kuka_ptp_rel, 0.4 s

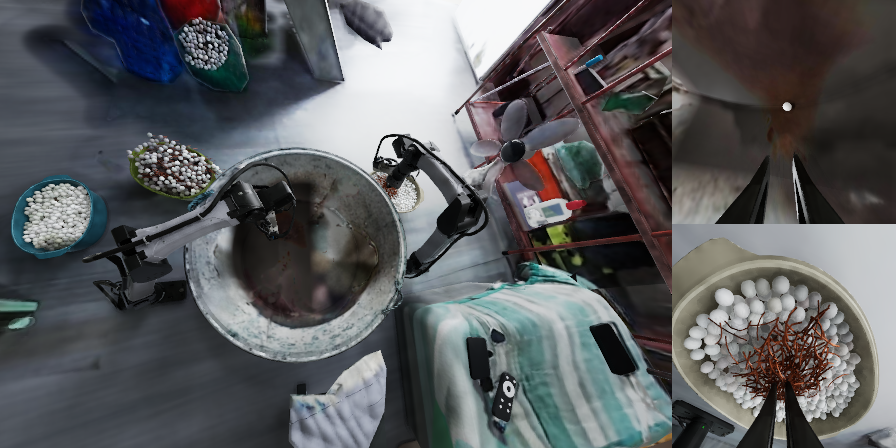R joints 12 112 94 -73 1 -40, 358 -420 104, 0 -1 -100, 79 -62 1, 6. L joints -64 128 127 -76 -21 109, 266 84 159, 43 -4 -90, -15 98 -11, 22. Camera 0 0 850, 24 -21 -95, -10 -98 19

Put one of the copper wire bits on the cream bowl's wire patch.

R: GRIP(4.0)
L: PTP_REL {A1 0.02, A2 0.22, A3 -2.89, A4 2.56, A5 -0.40, A6 1.51}
L: GRIP(21.9)
